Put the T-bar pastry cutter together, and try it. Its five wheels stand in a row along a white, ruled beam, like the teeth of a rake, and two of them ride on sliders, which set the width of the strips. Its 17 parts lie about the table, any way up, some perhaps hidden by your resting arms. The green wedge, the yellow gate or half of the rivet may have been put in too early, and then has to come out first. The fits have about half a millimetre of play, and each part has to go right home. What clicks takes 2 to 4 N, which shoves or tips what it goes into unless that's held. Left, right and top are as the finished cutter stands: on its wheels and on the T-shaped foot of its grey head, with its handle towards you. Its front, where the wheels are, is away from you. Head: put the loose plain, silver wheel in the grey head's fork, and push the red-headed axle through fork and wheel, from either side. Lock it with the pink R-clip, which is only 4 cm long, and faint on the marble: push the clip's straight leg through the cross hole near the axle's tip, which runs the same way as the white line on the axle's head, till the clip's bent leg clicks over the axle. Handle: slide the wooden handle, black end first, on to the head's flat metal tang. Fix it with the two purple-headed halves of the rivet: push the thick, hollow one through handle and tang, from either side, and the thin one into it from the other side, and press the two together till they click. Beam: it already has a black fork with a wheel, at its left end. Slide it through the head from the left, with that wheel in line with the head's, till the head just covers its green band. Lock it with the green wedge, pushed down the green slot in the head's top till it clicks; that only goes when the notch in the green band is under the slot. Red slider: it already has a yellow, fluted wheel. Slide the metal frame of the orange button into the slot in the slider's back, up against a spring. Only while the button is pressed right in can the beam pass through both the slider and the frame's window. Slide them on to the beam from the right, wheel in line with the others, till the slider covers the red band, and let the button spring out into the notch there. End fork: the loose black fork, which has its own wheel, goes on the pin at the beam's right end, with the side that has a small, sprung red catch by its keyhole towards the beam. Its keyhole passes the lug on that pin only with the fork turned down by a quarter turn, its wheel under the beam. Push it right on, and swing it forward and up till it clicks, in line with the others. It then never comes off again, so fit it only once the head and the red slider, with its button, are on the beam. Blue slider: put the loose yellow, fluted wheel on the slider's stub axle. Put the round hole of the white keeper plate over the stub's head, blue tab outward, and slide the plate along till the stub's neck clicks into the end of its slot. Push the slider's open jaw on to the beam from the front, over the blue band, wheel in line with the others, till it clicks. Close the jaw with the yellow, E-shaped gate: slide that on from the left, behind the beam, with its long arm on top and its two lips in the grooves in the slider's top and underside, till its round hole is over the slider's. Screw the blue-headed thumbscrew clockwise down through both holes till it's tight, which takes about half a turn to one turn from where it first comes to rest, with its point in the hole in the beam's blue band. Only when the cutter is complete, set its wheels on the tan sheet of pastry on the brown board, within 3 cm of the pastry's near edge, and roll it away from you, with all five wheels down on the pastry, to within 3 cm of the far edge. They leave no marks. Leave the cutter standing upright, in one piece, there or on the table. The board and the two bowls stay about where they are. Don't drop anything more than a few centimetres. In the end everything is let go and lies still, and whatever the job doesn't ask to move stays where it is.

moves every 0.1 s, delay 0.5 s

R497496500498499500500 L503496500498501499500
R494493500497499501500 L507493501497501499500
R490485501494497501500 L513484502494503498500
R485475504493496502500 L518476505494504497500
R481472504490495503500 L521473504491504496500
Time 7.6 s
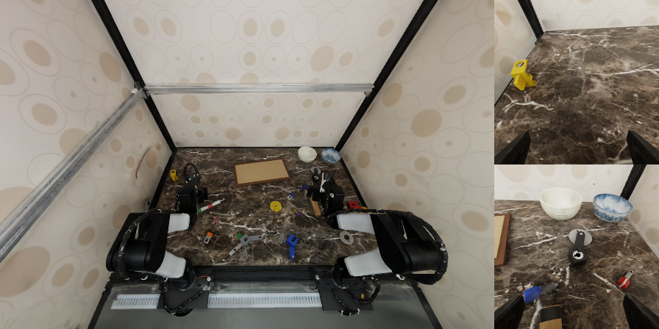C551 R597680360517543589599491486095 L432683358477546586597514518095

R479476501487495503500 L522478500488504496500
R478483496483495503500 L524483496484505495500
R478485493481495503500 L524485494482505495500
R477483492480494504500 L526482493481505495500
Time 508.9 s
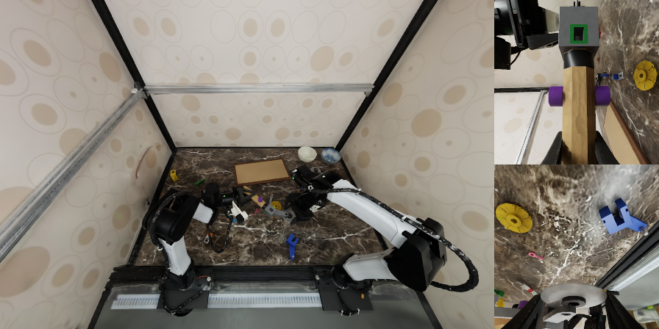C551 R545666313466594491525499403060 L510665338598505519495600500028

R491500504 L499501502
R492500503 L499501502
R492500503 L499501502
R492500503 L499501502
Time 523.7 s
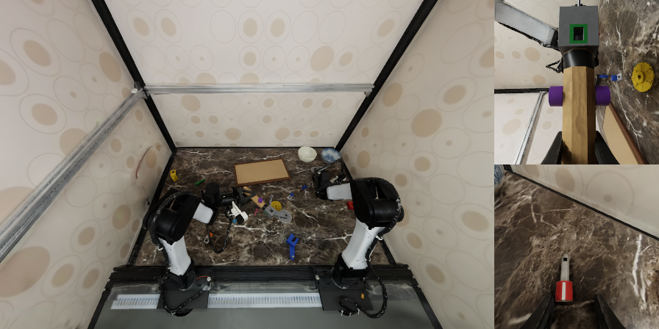C551 R623699365568560542555497416039 L510666337598505519495600499028

R495501506502497503500
R495501505502498503500
R496501505501498502500
R496502504501498502500
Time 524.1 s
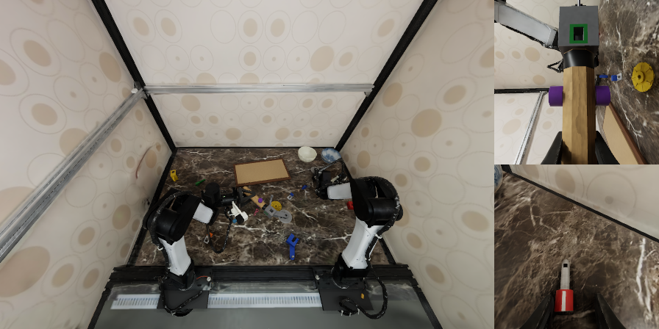C551 R624699366568560543555498417039 L510666337598505519495600499028

R496502504501498502500
R496501504501498502500
R496501504501498502500
R496501504501498503500
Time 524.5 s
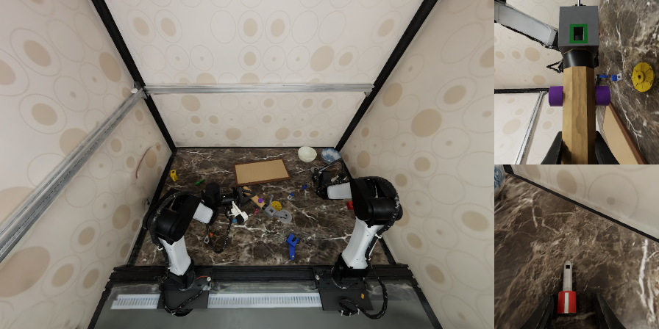C551 R624699367567560544556498417039 L510666337598505519495600499028

R496501504501498503500
R496501504501498503500
R495501504501498503500
R495501504501498502500
R495501504501498502500
R494501505501498502500
R494501505501498502500
R494501505501498502500
R494501505501498502500
R494501505501498502500
R496501504
R497501502
R498501501
R498501501
R498501501
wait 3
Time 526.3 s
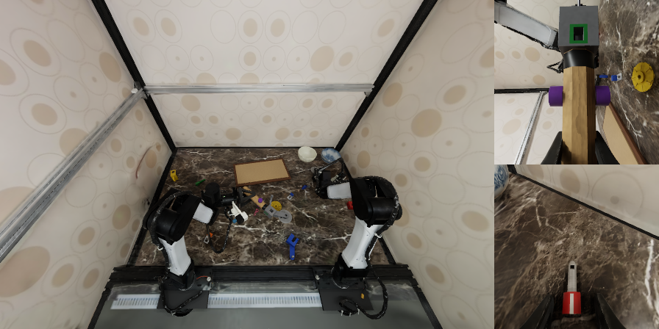C551 R624699368566560545556499417039 L510666337598505519495600499028

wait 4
R499501499500500501462
R499501499500500501462
R500501498499500500485
R501501498499501500486
R501501498499501500486
R501501498499501500486
R501501497
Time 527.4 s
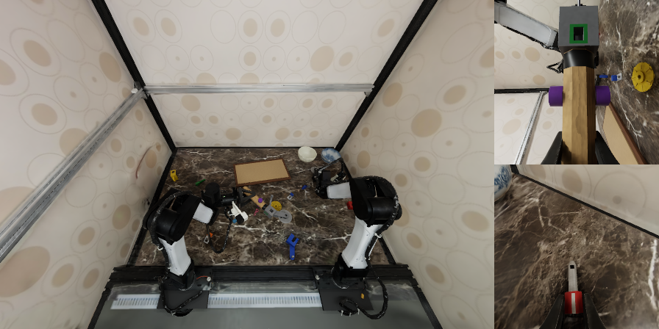C551 R623699368566560546557500418015 L510666337598505519495600499028

R501501497
R501501497
R500501497
R501501497
R501501497
R501501497
R501501497
R500501497
R501501497
R501501497
R500501497
R500501498
R501494497
R502487496
R502481496
R502475496
R502468499
R502464503504500499490
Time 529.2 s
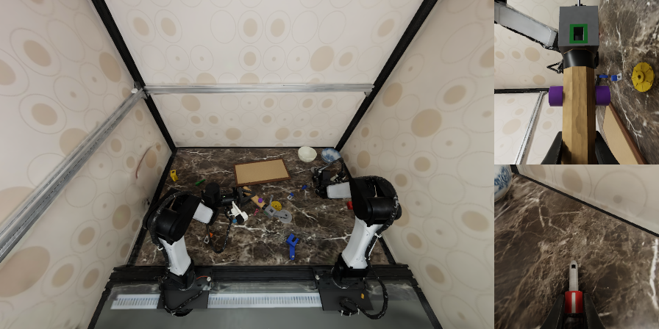C551 R623699368566560545556501417015 L510666337598505519495600499028

R502470504504500499490
R502478503504500499490
R502484502
R502485502503500499490
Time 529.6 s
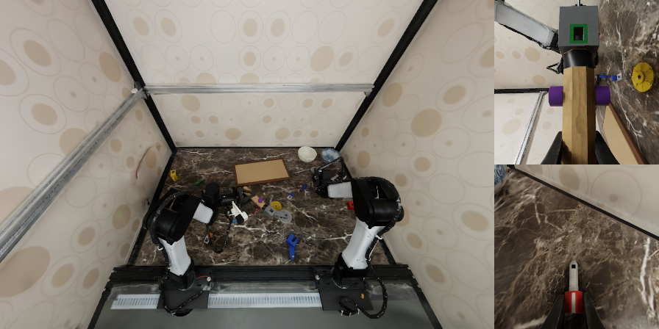C551 R623697366565563543557497418015 L510666337598505519495600499028

R502485503504500499490
R502484504504500499490
R502484504504500499490
R502484504504500499490
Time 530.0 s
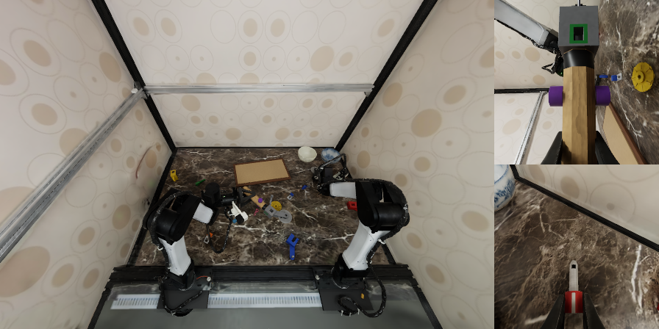C551 R623693367565562543557498418015 L510666337598505519495600499028

R502484505505500499490
R502484505505500499490
R502483505505500499490
R502483505505500499490
R502484505505500499490
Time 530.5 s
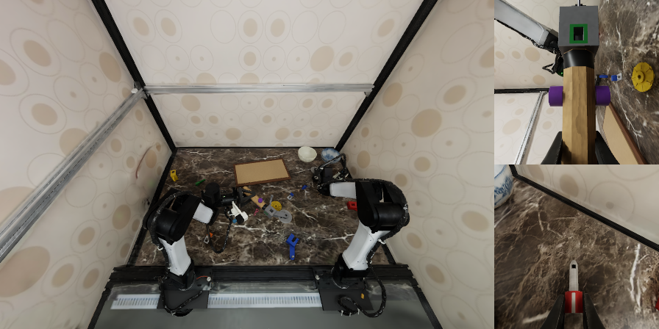C551 R623694366565563542557497418015 L510666337598505519495600499028

R494482507505498503490
R485480509504496507490
R471476511503494512490
R460473512503493517490
R466476508503494515490
R465479502501495516490
R463482496498495517490
R467482497499496515490
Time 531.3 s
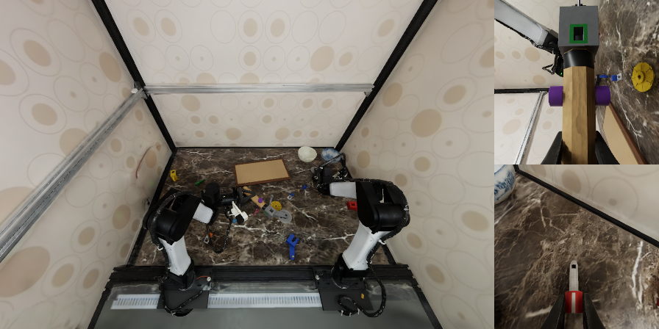C551 R619693367561566544559499419015 L510666337598505519495600499028

R464478496499496517490
R463477492498496518490
R467477493498497516490
R464475490497497517490
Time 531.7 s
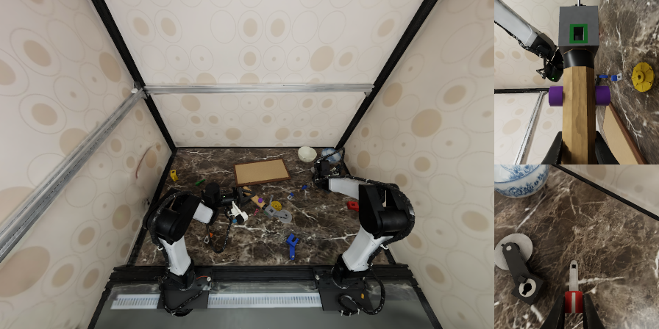C551 R608689369547575546564507423015 L510666337598505519495600499028

R463475486496497517490
R466477485496498516490
R465474482495498516490
R464473479494498517490
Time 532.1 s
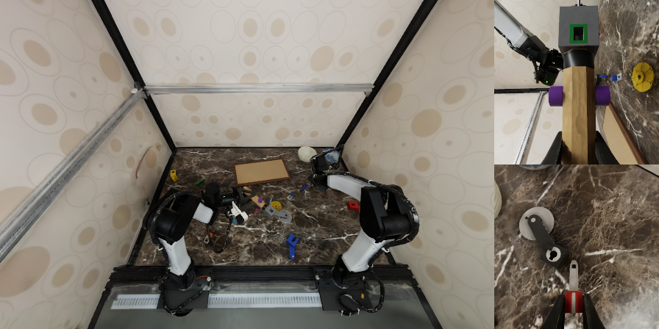C551 R597685368532583545565515426015 L510666337598505519495600499028

R467473480494499516490
R467472476494499516490
R467471474493500516490
R469472473493500515490
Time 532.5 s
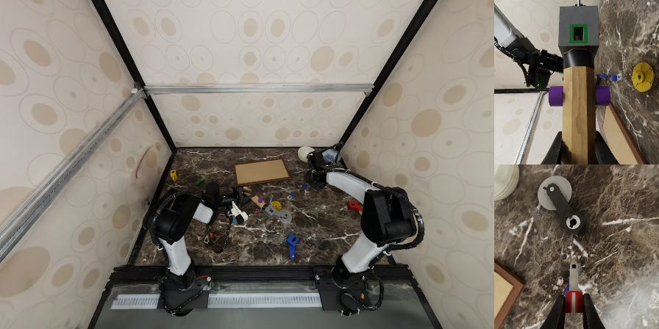C551 R586681365518590540565519426015 L510666337598505519495600499028

R468470472492500515490
R469469469491500515490
R471470468491500515490
R472469465490501514490
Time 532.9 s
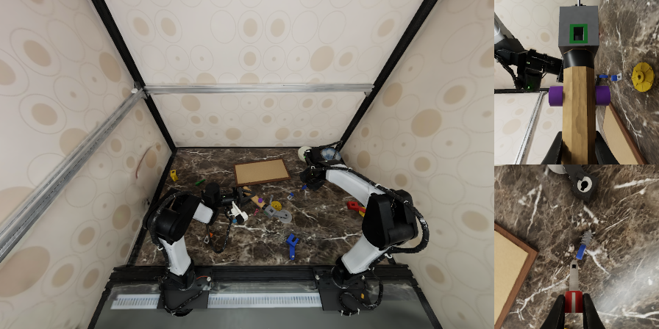C551 R576676359504595532563523425015 L510666337598505519495600499028

R473468463489501514490
R474468464489501514490
R476467461488501514490
R477467459488502513490
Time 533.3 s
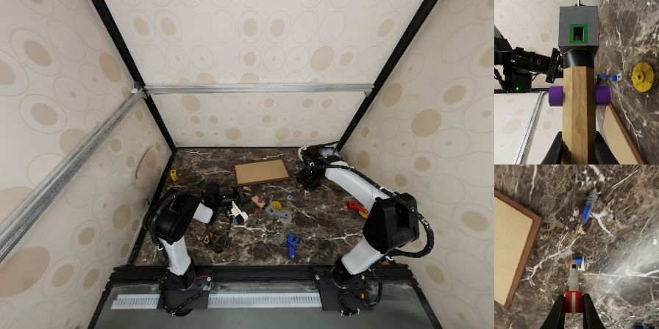C551 R566670352491597523560524423015 L510666337598505519495600499028

R478467459488502512490
R478467457487502512490
R480467456486502512490
R482468456486502512490
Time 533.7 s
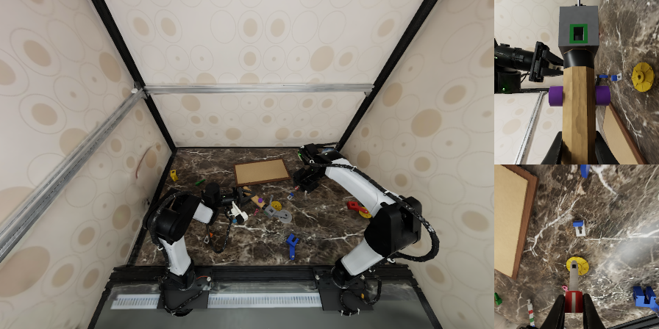C551 R558663344480597512556522420015 L510666337598505519495600499028

R483469455485502511490
R485471456486503511490
R487474459487503510490
R491478465489502508490
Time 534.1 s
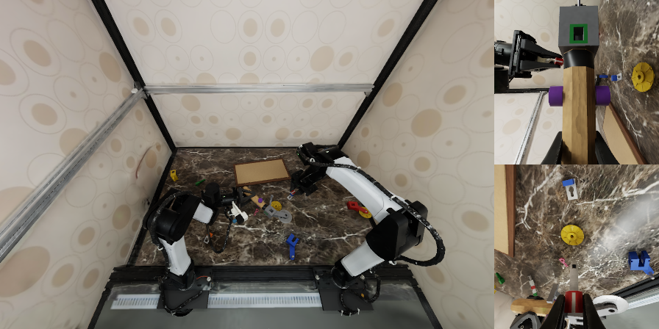C551 R550656334470595500553517417015 L510666337598505519495600499028

R493487471491502506490
R495494476492501505490
R496499478494501505490
R497501480495501505490
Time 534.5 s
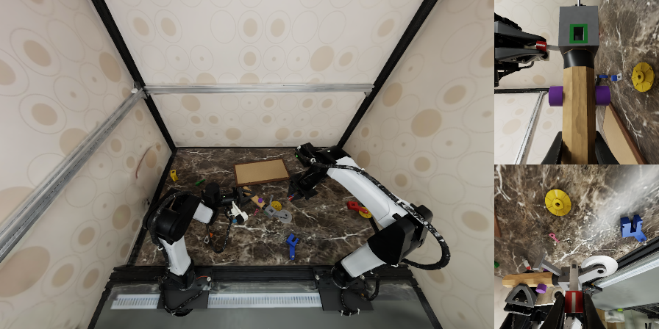C551 R545650323462592488550510414015 L510666337598505519495600499028

R497500483496501505490
R497499489499500505490
R498501493500500504490
R498502494501500503490
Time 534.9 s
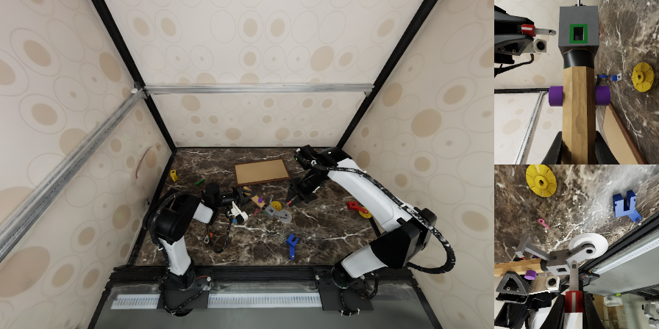C551 R543649317459589481549504413015 L510666337598505519495600499028

R498501495501500503490
R499498495501500503490
R499495495502500503490
R500494495501500503490
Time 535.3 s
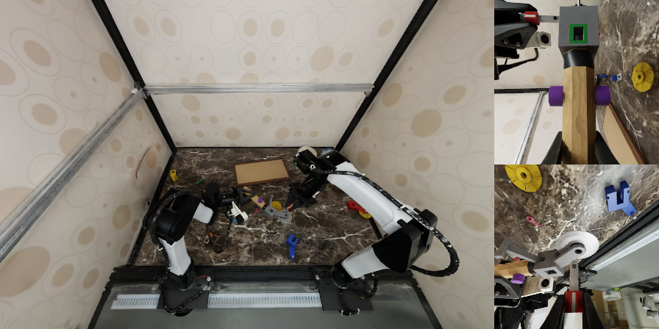C551 R543652314457588477548501412015 L510666337598505519495600499028

R500494494501500503490
R500494494501500503490
R500494494501500503490
R501494494501499503490
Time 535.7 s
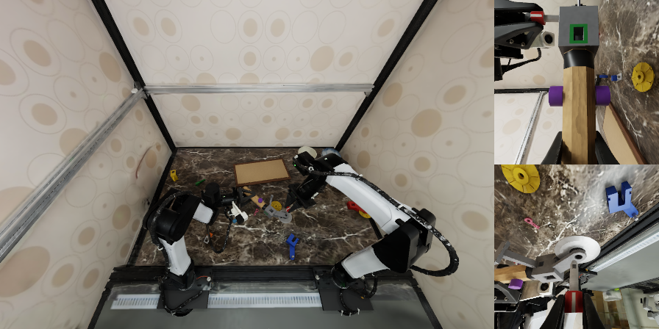C551 R542653315457588478548501412015 L510666337598505519495600499028

R501494494501499503490
R501494493501499503490
R501494493
R501494493
R501494494
R501495494
R500495495
R500497496
R500497496
R500497496
R501497496
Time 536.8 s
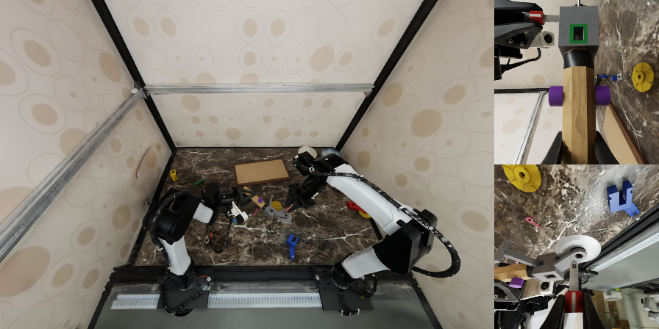C551 R542653314456587478548502412015 L510666337598505519495600499028

R501497496
R500497496
R500497496
R500497496
R501497496
R500497496
R500497497
R500498498
R500498498
R500498498
R500498498
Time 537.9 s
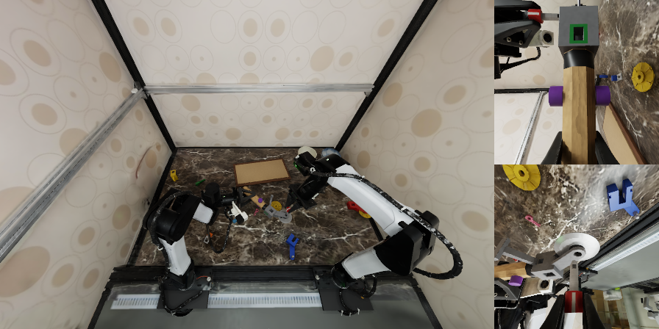C551 R542652314456587478548502412015 L510666337598505519495600499028

R500498498
R501498498
R501498498
R500499499
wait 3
R502502500498500504490
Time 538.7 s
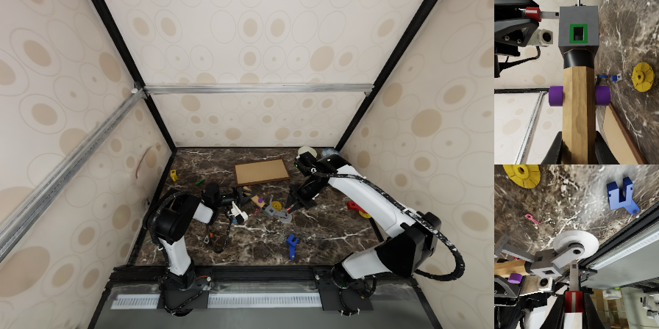C551 R542652313455587479548503412015 L510666337598505519495600499028

R504504500497500509490
R505505500497500510490
R505503502498500513490
R503501503498499515490
R502500503499499514490
R500499503500498510490
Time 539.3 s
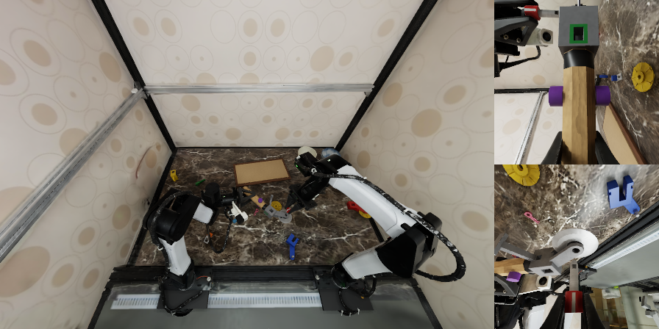C551 R542653312453585476548503413015 L510666337598505519495600499028

R498498502501498506490
R498498502500499504490
R500499502
R501500502
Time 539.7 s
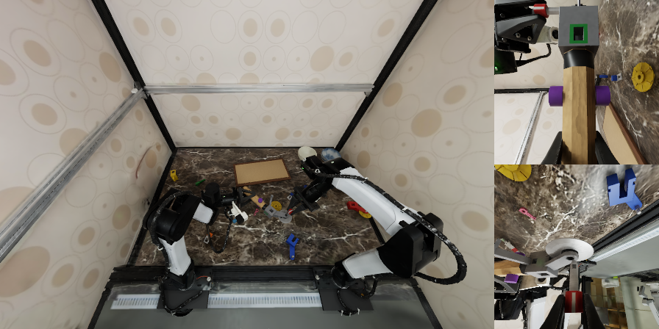C551 R545654313443578474547505412015 L510666337598505519495600499028

R501500502
R501501502
R501501502
R501501502
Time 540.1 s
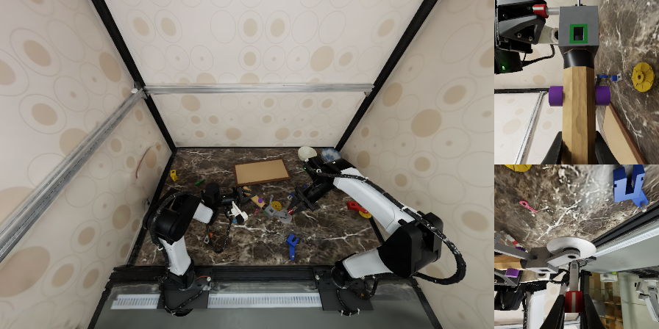C551 R544654312440575473549508413015 L510666337598505519495600499028

R501501502
R501501502
R501501502
hold
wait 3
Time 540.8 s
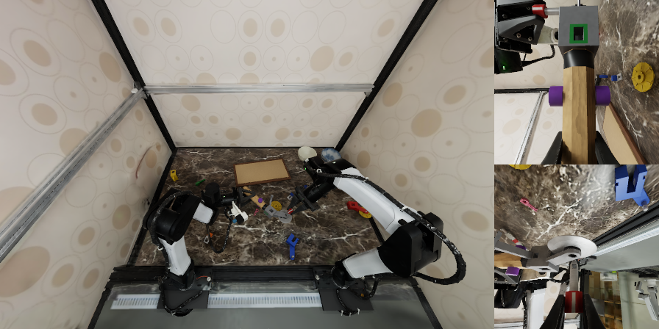C551 R544654313439575473548508413015 L510666337598505519495600499028

R500503501
R501503501
R501502501
hold
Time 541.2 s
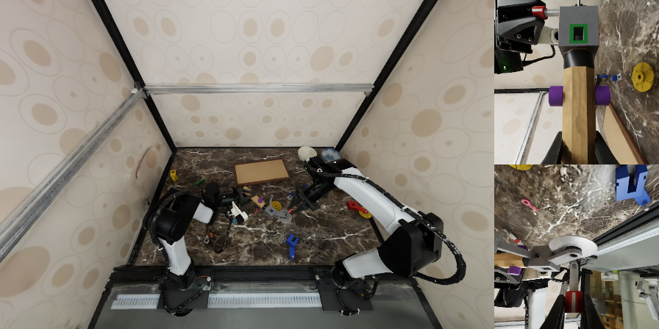C551 R544654313439575473548508413015 L510666337598505519495600499028

hold
hold
R499503500
R499505500
R499505500
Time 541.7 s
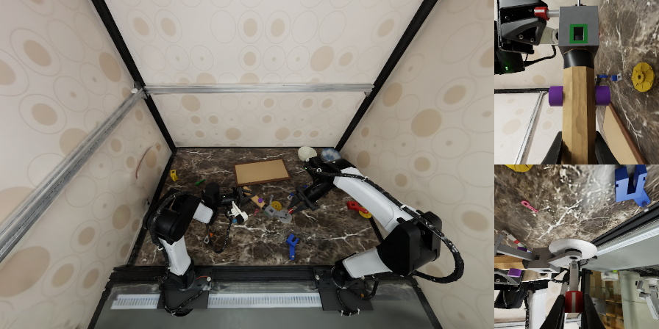C551 R545654313439575473548507412015 L510666337598505519495600499028

R499502501
hold
hold
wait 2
R499502500
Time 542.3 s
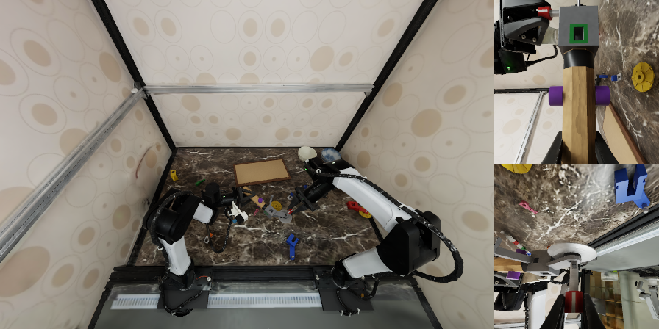C551 R545655313439574473548507412015 L510666337598505519495600499028

R498504500
R498504500
R499503499
hold
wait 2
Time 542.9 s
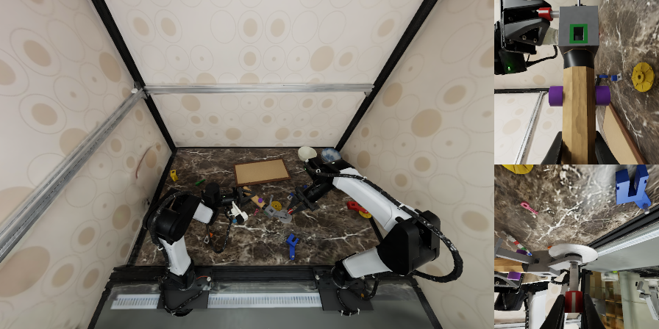C551 R545656314439575473548508412015 L510666337598505519495600499028

hold
hold
hold
hold
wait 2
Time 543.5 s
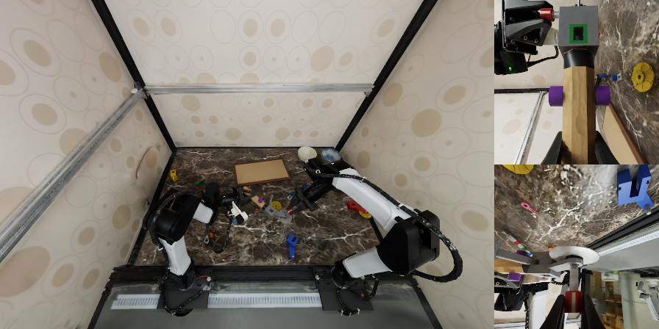C551 R544656313438574473548508412015 L510666337598505519495600499028

R499500499499500500490
R498499499499499501490
R498499499
R498499499
